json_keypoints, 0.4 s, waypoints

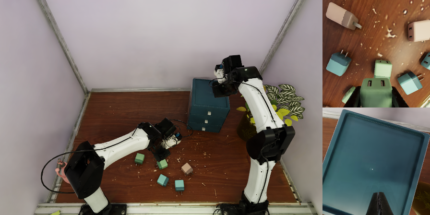R 483 -224 264, 49 8 -87, 16 -99 0, 0. L 234 51 104, 13 -18 -98, -86 -51 -2, 40. Camera -122 48 893, 63 1 -78, 1 -100 0
{"right": {"points": [423.8, -233.4, 368.1, 481.0, -213.7, 263.9, 484.3, -233.4, 263.9]}, "left": {"points": [218.9, 72.3, 221.3, 208.0, 35.2, 103.8, 259.9, 65.8, 104.8]}}

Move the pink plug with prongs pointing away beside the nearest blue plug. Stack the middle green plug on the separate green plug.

{"right": {"points": [423.8, -233.4, 368.1, 481.0, -213.6, 263.9, 484.3, -233.3, 263.9]}, "left": {"points": [211.6, 65.2, 185.9, 201.3, 33.3, 68.4, 243.1, 52.2, 68.6]}}
